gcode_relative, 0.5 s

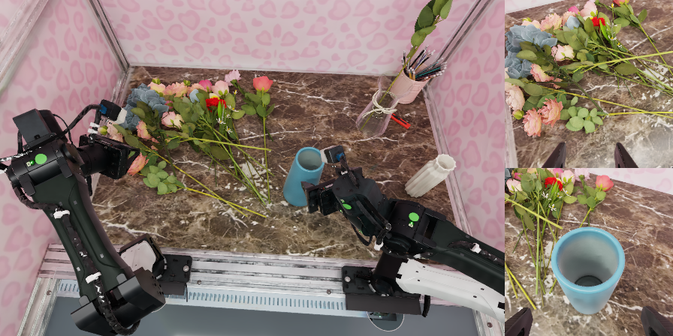R 193 -118 217, 73 36 -58, 44 -90 0, 91. L 210 333 278, 65 -25 -72, -34 -94 1, 41. Camera -122 28 871, 46 3 -89, 6 -100 0

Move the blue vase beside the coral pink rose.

T1 G91 G1 X0.1 Y0.1 Z0.5 A0.0 B0.0 C0.0 S91.1
T2 G91 G1 X0.0 Y0.0 Z0.0 A0.0 B0.0 C0.0 S40.5
